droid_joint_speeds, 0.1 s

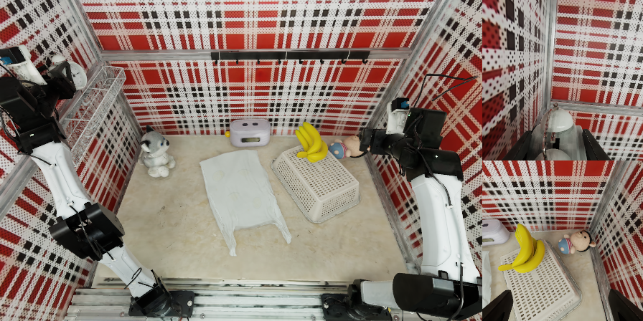R joints -9 80 96 -49 -3 -3, 394 -356 386, 84 -8 -54, -9 -100 2, 94. L joints 37 110 127 -3 32 -12, 485 558 557, 98 6 19, 5 -100 9, 52. Camera -104 40 893, 62 2 -78, 2 -100 -1

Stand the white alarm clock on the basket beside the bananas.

[-0.06, 0.01, 0.06, -0.06, -0.07, -0.02, 0.00, 0.00, 0.00, 0.00, 0.00, 0.00, 0.00, 0.88]
